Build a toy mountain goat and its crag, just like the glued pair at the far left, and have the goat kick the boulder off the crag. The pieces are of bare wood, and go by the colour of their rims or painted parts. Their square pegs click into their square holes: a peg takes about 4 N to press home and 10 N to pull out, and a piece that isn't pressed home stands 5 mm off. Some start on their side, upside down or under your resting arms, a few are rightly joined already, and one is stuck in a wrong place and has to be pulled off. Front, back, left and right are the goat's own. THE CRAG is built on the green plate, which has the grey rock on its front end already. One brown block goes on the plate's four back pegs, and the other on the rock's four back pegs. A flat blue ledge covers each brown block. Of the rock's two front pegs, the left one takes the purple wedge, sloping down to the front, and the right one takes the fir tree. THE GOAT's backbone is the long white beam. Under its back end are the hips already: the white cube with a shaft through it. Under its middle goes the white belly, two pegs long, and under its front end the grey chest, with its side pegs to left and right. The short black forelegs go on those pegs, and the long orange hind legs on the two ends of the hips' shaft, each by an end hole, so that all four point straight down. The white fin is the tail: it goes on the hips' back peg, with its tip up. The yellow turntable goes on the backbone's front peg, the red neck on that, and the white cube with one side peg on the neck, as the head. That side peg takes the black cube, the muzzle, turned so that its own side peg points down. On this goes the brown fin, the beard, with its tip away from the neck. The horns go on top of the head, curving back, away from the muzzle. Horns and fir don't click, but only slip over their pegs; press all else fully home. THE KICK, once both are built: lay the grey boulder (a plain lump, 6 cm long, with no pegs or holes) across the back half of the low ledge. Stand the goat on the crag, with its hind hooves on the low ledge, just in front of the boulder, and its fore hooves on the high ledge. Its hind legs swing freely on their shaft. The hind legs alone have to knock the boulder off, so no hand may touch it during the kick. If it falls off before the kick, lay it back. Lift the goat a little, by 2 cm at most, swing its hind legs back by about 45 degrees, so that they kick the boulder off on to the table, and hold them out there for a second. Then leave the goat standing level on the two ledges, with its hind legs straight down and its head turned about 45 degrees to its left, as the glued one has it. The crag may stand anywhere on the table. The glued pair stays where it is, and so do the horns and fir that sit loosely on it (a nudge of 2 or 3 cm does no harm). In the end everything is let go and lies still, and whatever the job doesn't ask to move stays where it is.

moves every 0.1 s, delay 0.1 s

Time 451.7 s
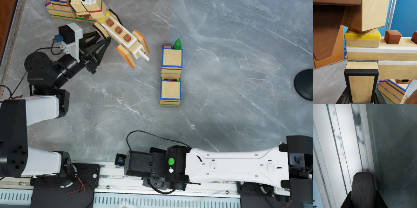C572 R496694265474596507519498598027 L466649350570495571571494430032

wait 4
R500491500 L492498500500498500490
R500482500 L484495500500496500490
R499471509 L474492500500494500490
R497461518499499500490 L466493500498492500490
R495459531500498501490 L468498499496493500490
R497461538500496501490 L473501498495494499490
R501467540500495500490 L477504498494495499490
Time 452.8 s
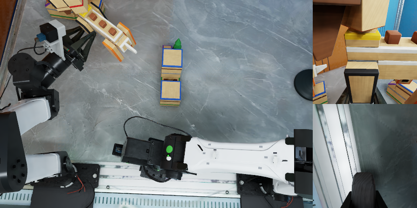C572 R495687274476597507521498598027 L454642350562492578578497438032

R503475525499494500490 L484507499494497499490
R504478524499493500490 L486507498495497499490
R506480526499493499490 L486506498495497499490
R505477535499494500490 L483504497495496499490
R502480528499495500490 L487505498496497499490
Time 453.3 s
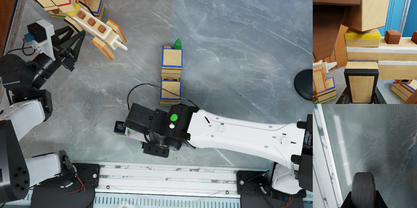C572 R498680288476597507518497598027 L448641350559493581581497441032

R505482525499494500490 L488506498496497498490
R509482525498493500490 L489508499495497498490
R511479532498493500490 L486507498495497498490
R508481526499495501490 L489507498495497498490
R509481523499494501490 L493508499496498498490
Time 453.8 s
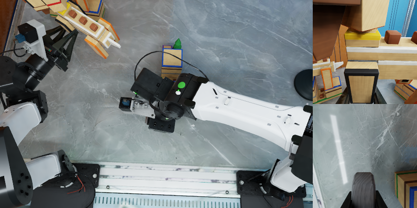C572 R501676302476597507515497599027 L444639349555493583583497444032

R512482523498493501490 L496509499495499499490
R514479529498493501490 L495509500495499499490
R512481525499495501490 L495509500496499499490
R512484519499494501490 L495508500497499499490
R512486513498494501490 L496508501497499499490
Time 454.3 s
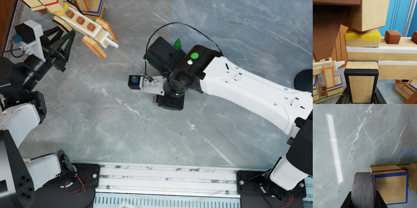C572 R507672313476597506512497599027 L444640349555493583583496445032

R511486514498494502490 L497508501497499499490
R511486516498496502490 L497508501497499499490
R507487511498496502490 L497508501497499499490
R503492504498496502490 L497508501497499499490
R501496500498497502490 L498507501497500499490
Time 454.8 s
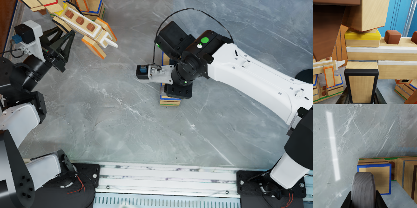C572 R511671320475597505508497600027 L443640348555494583583495445032

R500499499498498502490 L499506501
R501502499 L499505501
R501505499 L500503500
R501506499
R500503499
